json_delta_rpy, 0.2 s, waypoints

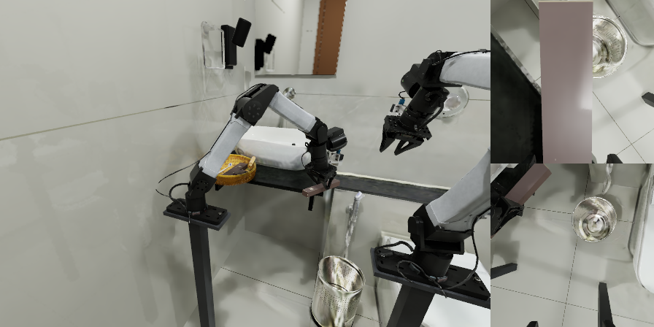R 228 -231 225, 37 22 -90, 17 -97 -17, 39. L 330 -58 25, 26 -19 -95, -60 -80 -1, 45. Camera -502 -73 429, 86 36 -38, 39 -92 0

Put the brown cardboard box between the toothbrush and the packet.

{"right": {"position": {"x": 0.2, "y": 0.1, "z": 0.1}, "rotation": {"roll": 0.0, "pitch": 0.0, "yaw": 0.1}}, "left": {"position": {"x": 0.2, "y": 2.2, "z": -5.1}, "rotation": {"roll": -0.1, "pitch": -0.1, "yaw": 0.1}, "grip": 0.42}}
